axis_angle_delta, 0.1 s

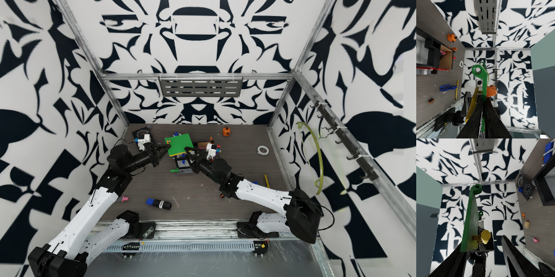R 258 36 317, 63 77 4, -2 7 -100, 52. L 267 119 348, 59 -80 -8, 0 -10 100, 6. Camera -129 -46 891, 63 -2 -77, -1 -100 1

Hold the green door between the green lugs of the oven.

right position: 0.8 0.9 1.2; rotation: 0.83 -0.56 0.01 1.8; gripper: 5.2
left position: 0.0 0.0 0.0; rotation: -0.12 -0.15 -0.98 0.1; gripper: 0.0
